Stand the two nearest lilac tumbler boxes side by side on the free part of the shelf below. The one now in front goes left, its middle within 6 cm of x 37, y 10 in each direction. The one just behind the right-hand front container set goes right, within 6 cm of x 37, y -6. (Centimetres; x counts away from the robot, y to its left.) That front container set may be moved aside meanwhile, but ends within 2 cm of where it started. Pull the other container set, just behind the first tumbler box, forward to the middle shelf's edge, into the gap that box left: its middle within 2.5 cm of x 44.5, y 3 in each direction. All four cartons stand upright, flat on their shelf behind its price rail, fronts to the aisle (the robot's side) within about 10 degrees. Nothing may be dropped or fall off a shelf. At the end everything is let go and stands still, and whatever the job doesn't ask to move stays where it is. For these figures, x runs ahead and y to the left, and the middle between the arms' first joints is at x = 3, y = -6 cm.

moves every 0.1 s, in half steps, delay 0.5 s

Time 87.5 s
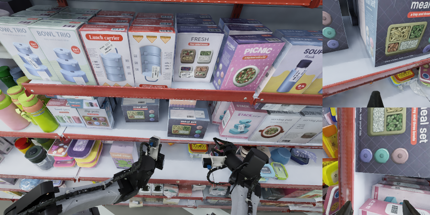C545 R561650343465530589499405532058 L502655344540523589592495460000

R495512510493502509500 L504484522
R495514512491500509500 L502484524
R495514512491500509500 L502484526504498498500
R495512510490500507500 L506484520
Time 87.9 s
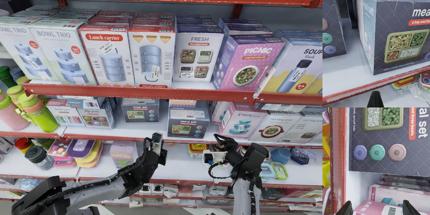C545 R563649347465530589499405532058 L504653348539523589592494461000

R494512504492502507500 L505484516
R496514500492502507500 L503486510
R496516498492502507500 L503486510
R494516498492502507500 L503486508
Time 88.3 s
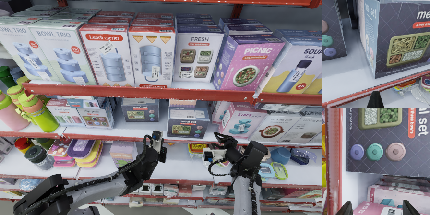C545 R563649349464530588500405532058 L504653350539523589592494461000

R494516496490502507500 L503486508
R494518496490502507500 L503486508
R496518496491502509500 L503486508
R494518496491502509500 L503486508
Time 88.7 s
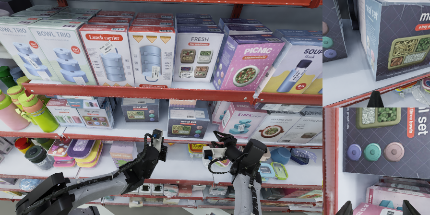C545 R563648350464530588500405532058 L504653351538523589592494462000

R494518496491500509500 L503486508
R494516496490500507500 L502490506
R494516496490500507500 L502496504
R494516496492500507500
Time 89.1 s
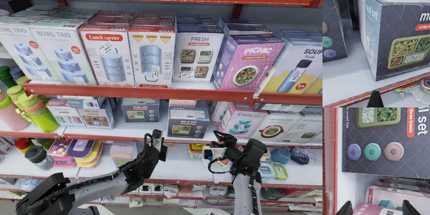C545 R563648350464530589499405532058 L504653351538523589592494462000

R494518494490500507500
R494518494490500507500
R494520494491500509500
R494518494491500509500
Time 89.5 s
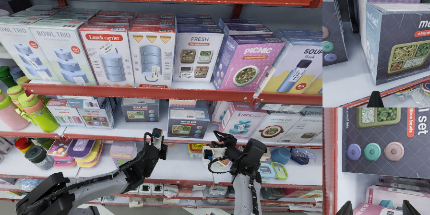C545 R563648351464530589500405532058 L504651352539521590592494462000

R494518494491500509500
R494520494491500509500
R494520494491500509500
R494520494490500507500
R494518494490500507500
R494518494490500507500
R494520494491500509500
R494520494491500509500
R494518494490500507500
R496518504492504507500 L503498508500504500500
R499516516494506504500 L507496515500506500500
R499518538494508504500 L509494539500508498500
R500518556494508506500 L512494557500508498500
R497516570494506506500 L513496569
R498510574494506506500 L517498569500504500500
